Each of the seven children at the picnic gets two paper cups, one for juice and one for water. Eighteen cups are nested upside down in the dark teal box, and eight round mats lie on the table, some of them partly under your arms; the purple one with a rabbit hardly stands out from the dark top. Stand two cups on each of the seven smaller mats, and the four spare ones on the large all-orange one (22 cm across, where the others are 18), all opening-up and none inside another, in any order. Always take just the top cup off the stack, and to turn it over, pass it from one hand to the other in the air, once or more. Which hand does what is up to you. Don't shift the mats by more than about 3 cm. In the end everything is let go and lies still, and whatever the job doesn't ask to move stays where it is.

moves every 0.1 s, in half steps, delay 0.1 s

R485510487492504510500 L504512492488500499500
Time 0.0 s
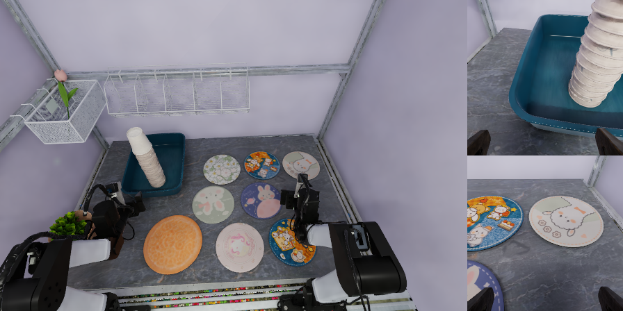C549 R566687367511541590599493491093 L398684358483535592598495520093

R469520472481508519500 L507524484476500499500
R429486470486504541500 L512490491478502499500
R403444475497500558500 L520446505486506501500
R395414485504500574500 L523406517492510502495
R397414485504502584500 L523400517490510501495
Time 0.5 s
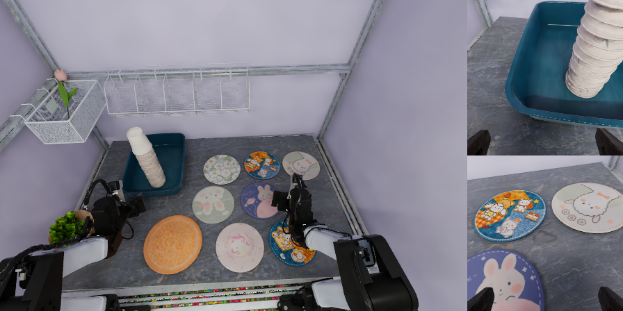C549 R553684363500546589599511494093 L400681357485543589598496519092

R401424483497500590500 L524410509484512503493
R399428481495496592500 L526422505480514503500
R399422481497494594500 L528426501480516503500
R397414483499494596500 L530422502480516503500
R397406483501494596500 L532416502482516503500
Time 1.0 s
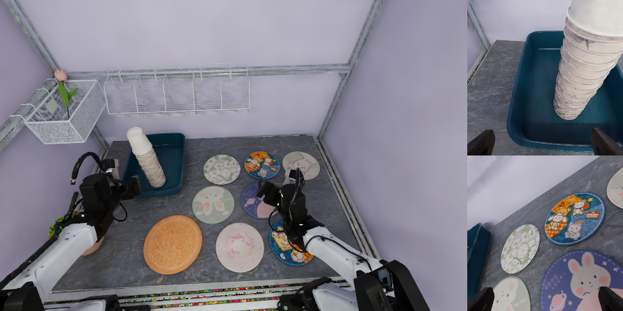C549 R533670360475539589580560497093 L403660362489546588599498513085

R397398485503494598500 L532410502484518503500
R399388485507494598500 L530408504484516503500
R403380485509494601500 L530414506484516503500
R405394485507496592500 L531414522488514503500
R409410487502496586500 L528414533492512504500
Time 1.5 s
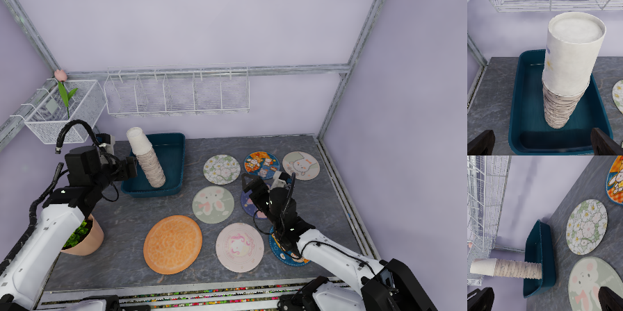C549 R509656354450518585533595499093 L408636367496549587600500505085

R409422487501498568500 L526434545496510502500
R409420485501498554500 L523454553498508502500
R426420490506500538500 L516488539494506502500
R448426493507502528500 L513506529494506502500
R482450503505506518500 L507504510
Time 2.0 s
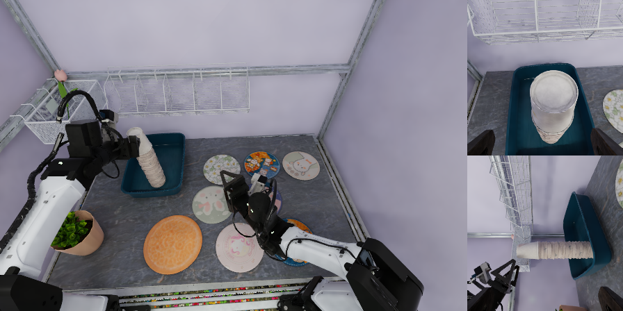C549 R491647350441506581506600498093 L411628377498550587600500502085

R496466506503506512500 L506492504
R504478506504506508500 L506484502
R502482506504506506500 L506484502
R502482506504504504500 L506484502
R500482504504504504500 L506484502
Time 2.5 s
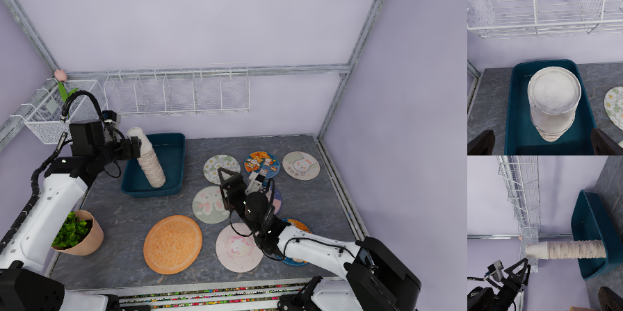C549 R489644350443503582502600498093 L411629377498552586600500501085

R500482502504502504500 L506486502
R500486502 L504494502
R500492500
hold
hold
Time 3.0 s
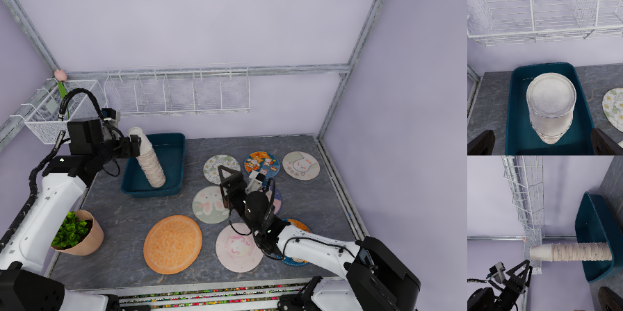C549 R489642350444500583500600500093 L412627377500551586600501500085

hold
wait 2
L503504522502500500500
L504508546506500500500
L505520562504500500500
L503526566
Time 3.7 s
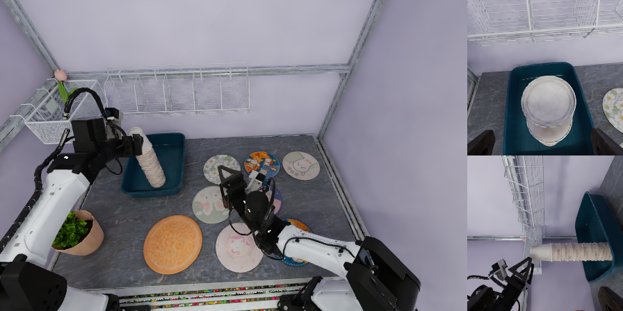C549 R489642350444500583500600500093 L413631382500552585600501499085

L499514552
L498502540506498500500
L497486524508498500466
L497478516510498501466
L496484504508498500483
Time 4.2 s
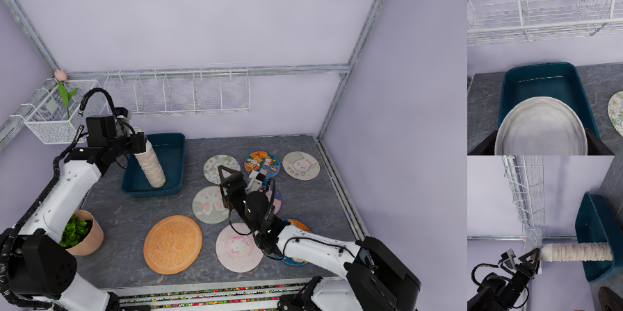C549 R489642350444500583500600500093 L413636389501553585600501499066

L496486498504498500488
L496486494502498500488
L496486494500498500488
L496476492
L497468490498498500490
L497458490496498500490
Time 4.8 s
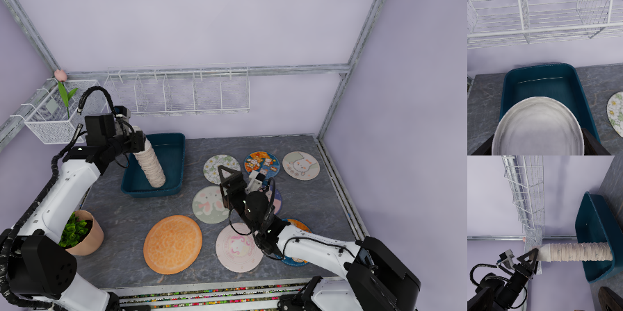C549 R489642350444500583500600500093 L413634389501553585600501499064

L497452488492498500490
L495450486488498499490
L495454484484496499490
R500500500 L502426492493494490490
L508396502503490482490
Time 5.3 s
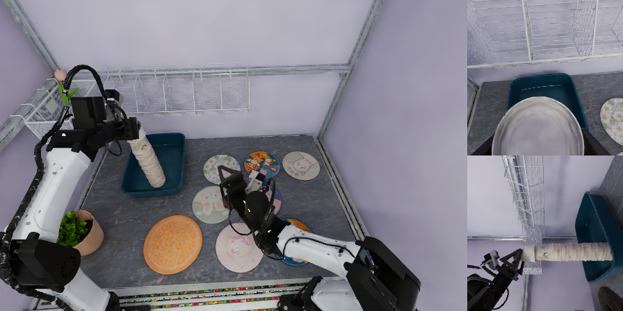C549 R489642350444500583500600500093 L413616389501552585600501499064

L548398492510492462490
L587418478513494445490
L608472463506498428490
R500502500 L608492457504498416490
L593498451509496408490
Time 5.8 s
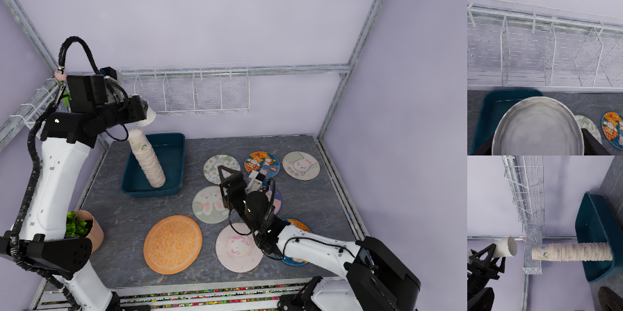C549 R489642350444500583500600500093 L428603388512545588597477499064

L587488452517494405490
L584488456521494401490
L582490462523494401490
L578496468523494399490
L572496470523494399490
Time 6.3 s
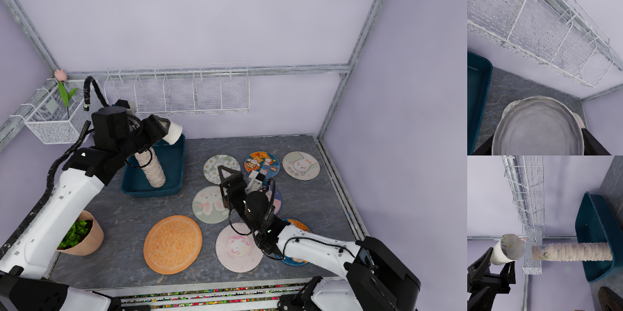C549 R489642350444500583500600500093 L447614377531535588573431502064

L566496467523494397490
L560492465525492395490
L556506463523490401490
L554516463521490407490
L556534463512492427490
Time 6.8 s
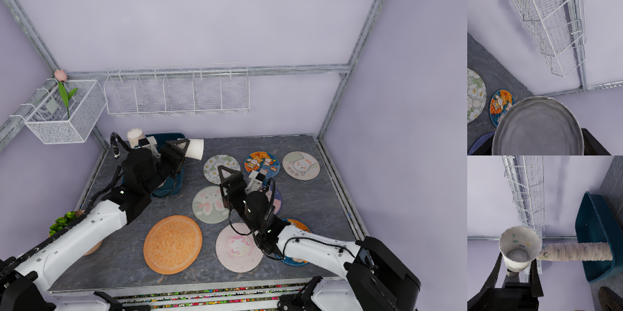C549 R489642350444500583500600500093 L464629369543514589528404501064

L560554467507494444490
L545548478502494464490
L527536485501494476490
L500500494505492482490
L488488499507492486490
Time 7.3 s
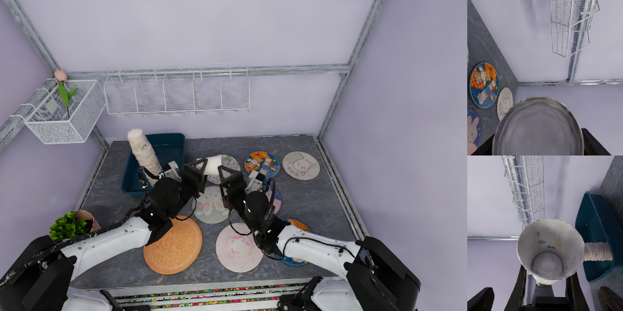C549 R489642350444500583500600500093 L478642362547504588505400502064

L484492501505492490490
L484500499502494492490
L486506499500494494490
L486508499500494496490
L488506499
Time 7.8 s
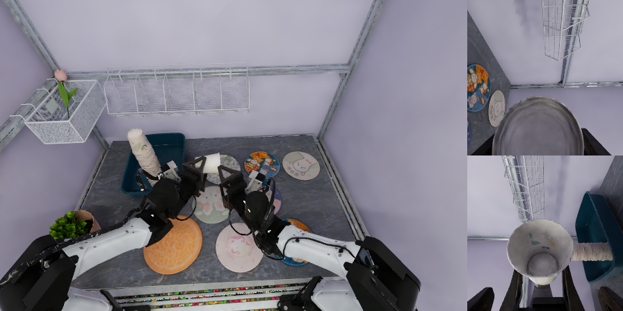C549 R489642350444500583500600500093 L477640363545501589502400500064

L492502502
hold
hold
hold
hold
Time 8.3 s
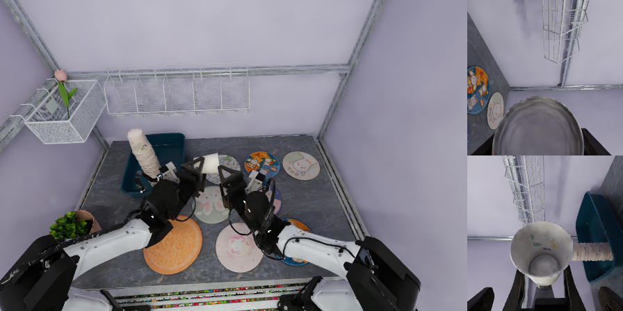C549 R489642350444500583500600500093 L476640362544500590501400499064

hold
R479496521500498500500
R460490544500496498500
R459486564
R470480573
R493486560502502500500
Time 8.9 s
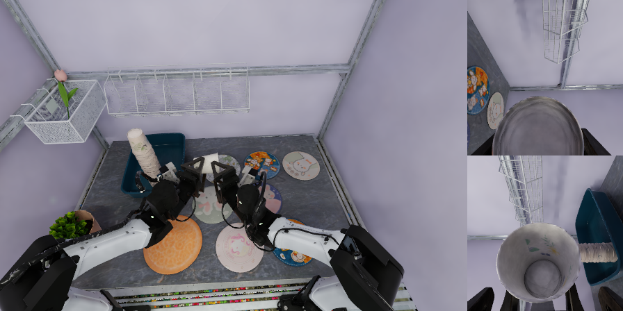C549 R483642356442501582500600499093 L476640362544500590501400499064

R500492546
R499494524502500500471
R499492516502500500471
R501490510502500500485
R501494510500500500491
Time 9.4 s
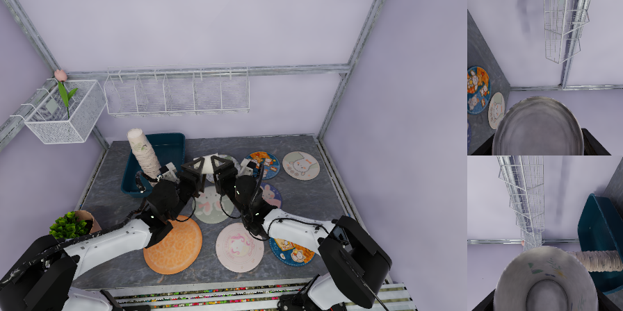C549 R483642362443501582500600499074 L476641362544500590501400500064

R501494510500500500491
R501492510500500500491
R502496506 L502498498500502500522
R504498500 L504500496500504500522
R504500500 L495518484493510510515
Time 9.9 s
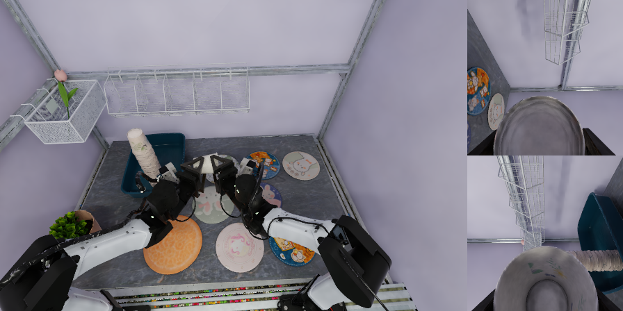C549 R482641362442501582500600499074 L476641363543500590501400500076

L483538473489514519500
R493520510505496484490 L436540469488512537500
R483534521512488469490 L393528469489508552500
R483550551519484447490 L383508480493506568500
R486560569524482429490 L399490487496510580500
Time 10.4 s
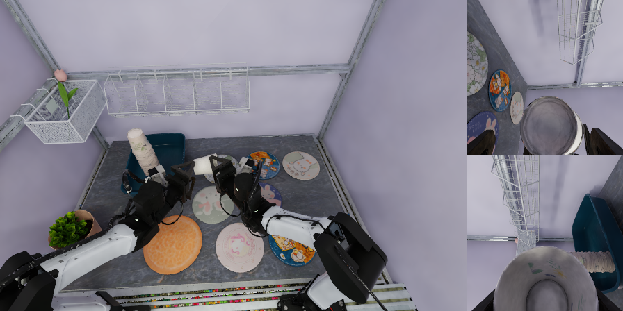C549 R481645365441504580509600501074 L464645360544512589516401505084

R488562575526478415490 L420486494496514588500
R488566570527476407490 L424478500495514592500
R489566566527472403490 L420476500495514594500
R491572564527472401490 L416474498495514594500
R493576564525472399490 L414472498495512596500
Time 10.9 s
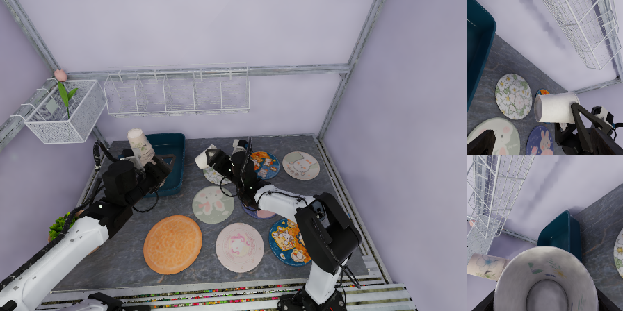C549 R480653383438520576552583521074 L445638362535532588562421504084

R495580564525474399490 L416472500495512596500
R497580564525474399490 L416476506495510596500
R499580564525474397490 L409480509495508598500
R497572568525476407490 L411478518497506592500
R492564570526480415490 L417468524500508584500
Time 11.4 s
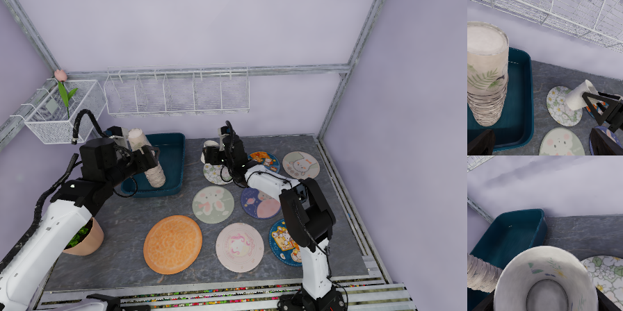C549 R477663400444541572583532546074 L428630366516547587595470499084

R494578570519486435490 L418472542501502566500
R497594568513492449490 L415480554499498550500
R506598544504498464490 L435498549496496532500
R513592523497502476490 L460510538497498520500
R514556505497502486490 L483502517497500512500
